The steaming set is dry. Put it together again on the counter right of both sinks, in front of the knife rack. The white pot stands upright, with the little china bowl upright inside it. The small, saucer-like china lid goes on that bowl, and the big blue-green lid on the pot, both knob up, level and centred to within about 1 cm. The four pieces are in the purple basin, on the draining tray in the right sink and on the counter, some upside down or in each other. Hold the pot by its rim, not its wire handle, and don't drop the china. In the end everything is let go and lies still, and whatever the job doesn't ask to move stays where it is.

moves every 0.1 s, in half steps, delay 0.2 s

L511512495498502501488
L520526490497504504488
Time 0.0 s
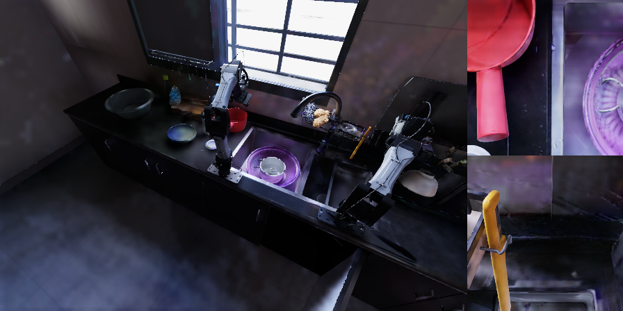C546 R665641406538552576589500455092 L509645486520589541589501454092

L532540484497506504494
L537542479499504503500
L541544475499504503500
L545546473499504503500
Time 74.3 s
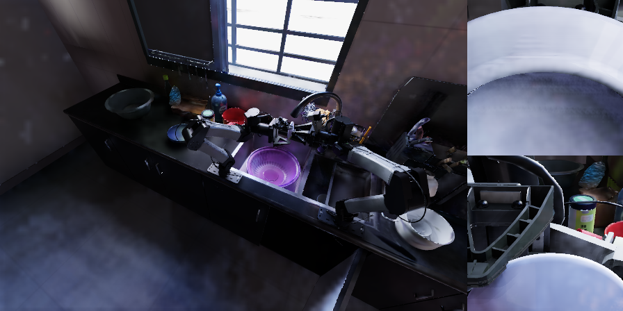C546 R568641424412508547547499588043 L566642417587488452490401507082

R496524502493500499500
R498516501495500498500
R498516501
R498518501
R496518502
R496518502
R496518502
R496518502
R498518501
R498518501
R496518502
R496518502
R498518501
R496518502
R496518502
R499524503
R499530503
R499530503
R499530503
R499530503
R499530503
R499530503
R499530503
R499530503
R499530503
R499530503
R499530503
R499530503
R499530503
R499530503
R501530502
R500526500492500497500
R501522497489500496500
R500522500489500496500
R500520500492500497500
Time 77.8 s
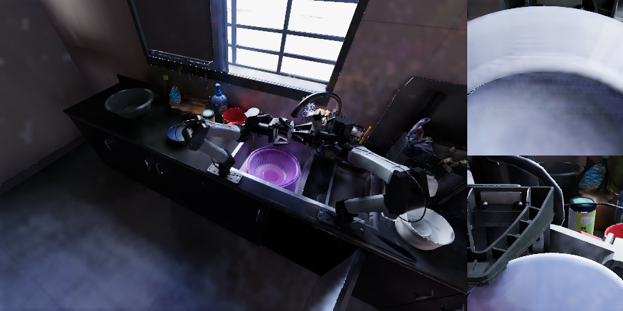C546 R568641424412508547547499588043 L566642417587488452490401507082

R500516500495500498500
R499516498495498498500
R499516498495498498500
R499516498495498498500
R499516498495498498500
R499516498495498498500
R498516501495500498500
R500516500
R500514500
R500514500
R500514500
R498512501
R498512501
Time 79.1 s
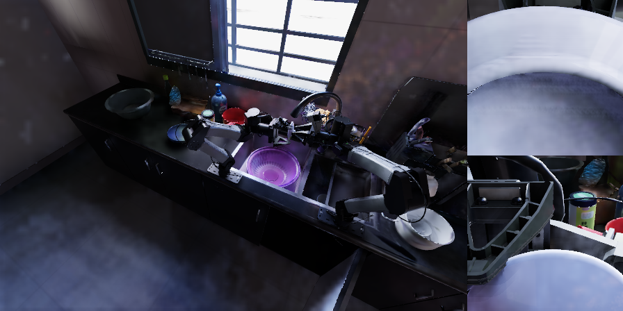C546 R569642424412509547548501588043 L566642417587489452491401507082

R500512500
R500512500
R498512501
R498512501
R500512500
R500512500
R500518500492500497500
R500524500489500496500
R502524499490500498500
R500516500
R500514500
R501516502
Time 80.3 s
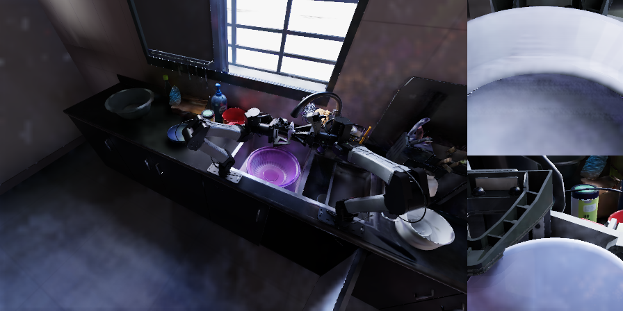C546 R569643424412511547548504588043 L566642417587489452491401507082

R501516502
R501516502
R500514500
R501514502
R500514500
R500514500
R500514500
R500514500
R500514500
R500512500
R500512500
R502512499
R502510499
R502512499
R499510503
R498508505
R497506504497500499494
R497506504499500498494
R497504504499500498488
R498504505499500498488
R498504505499500498488
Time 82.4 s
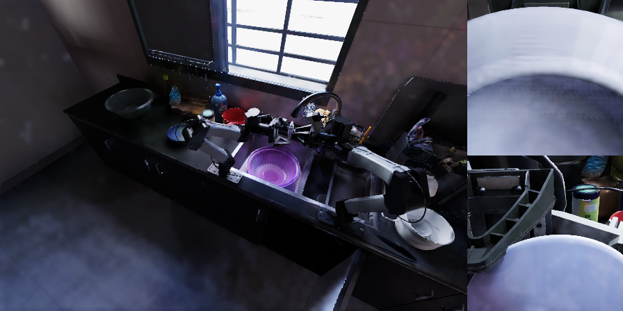C546 R569643424412511547547504588037 L566642417587488453491401507082

R499504503499500498488
R496504502499500498488
R496504502499498498488
R496504500499498498488
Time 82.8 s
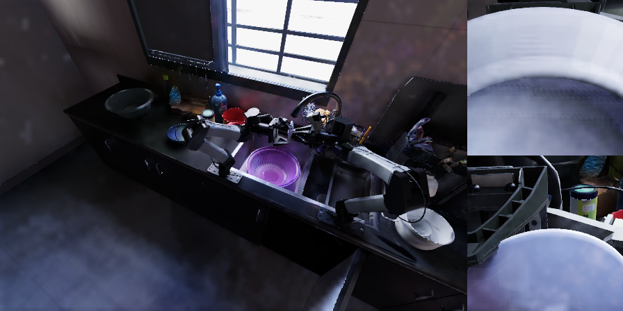C546 R569643424413511547548504588024 L566642417587488452490401507082

R496504500499498498494 L499504498
R496504500499500498494
R496504502499500498494
R496504502499500498504 L502504499
